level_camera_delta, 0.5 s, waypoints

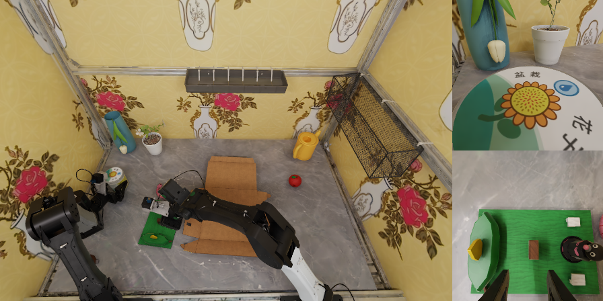R -217 772 338, -59 81 8, 12 -1 99, 35. L -470 806 525, 28 14 95, 96 1 -28, 73. Camera 845, 1 75 66, 100 -1 0

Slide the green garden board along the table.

R476533511500500501497 L499496483500503500515
